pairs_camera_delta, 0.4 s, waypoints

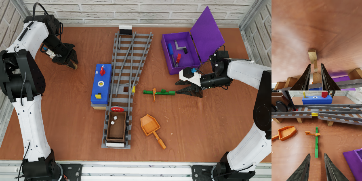R 180 -11 733, -84 20 51, 4 -90 43, 36. L -292 -124 829, 29 46 84, 35 -87 35, 25. Camera 716, 0 -44 -90

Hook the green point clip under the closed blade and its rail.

R: position x=-10 y=+13 z=+22 rotation rx=-0.4 ry=+0.0 rz=+0.0 grip=+1 | L: position x=+0 y=-3 z=-1 rotation rx=+0.0 ry=+0.1 rz=+0.0 grip=+1
